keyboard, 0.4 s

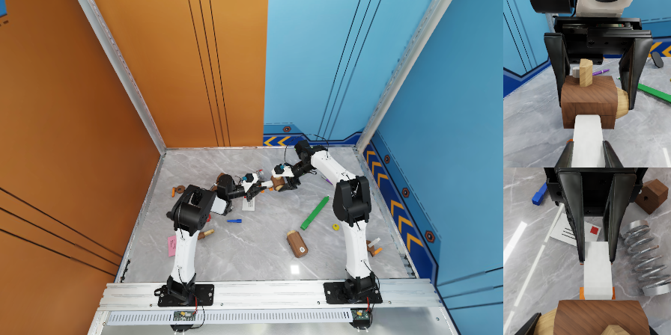R 109 786 540, -73 68 -11, -27 -13 95, 73. L 42 791 531, 96 6 29, 28 12 -95, 24. Camera 892, -1 78 63, 100 2 0

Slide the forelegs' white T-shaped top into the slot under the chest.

R> d1 f1 w1 x41 L> a2 w1 x24
